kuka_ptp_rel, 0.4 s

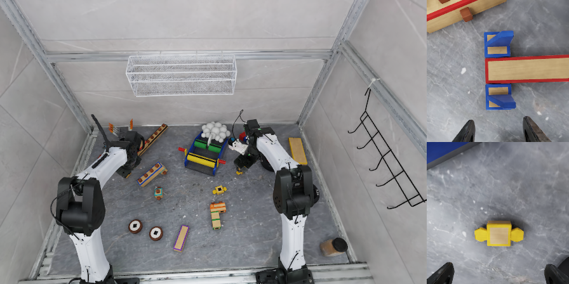R joints 9 125 107 -63 -6 -35, 451 -214 72, 12 13 -98, 70 -71 -1, 83. L joints -8 118 92 -52 -24 -62, 443 314 71, 24 38 -89, 84 -54 0, 45. Camera -67 -30 912, 61 -4 -79, -5 -100 2

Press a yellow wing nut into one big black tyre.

R: PTP_REL {A1 0.03, A2 0.45, A3 -1.06, A4 1.61, A5 -0.13, A6 0.03}
R: GRIP(84.6)
L: GRIP(46.0)
